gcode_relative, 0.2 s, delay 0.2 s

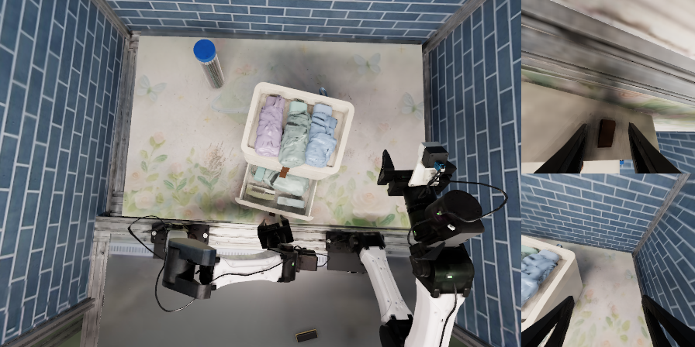R 247 -301 356, 91 -1 -41, 6 -98 17, 88. L 65 -17 56, 54 8 -84, -29 95 -10, 53. Camera 124 24 926, 11 1 -99, 5 -100 -1

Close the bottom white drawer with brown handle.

T1 G91 G1 X0.0 Y0.0 Z0.0 A0.0 B0.0 C0.0 S88.4
T2 G91 G1 X28.8 Y-5.5 Z0.9 A0.1 B-0.2 C-1.1 S53.2
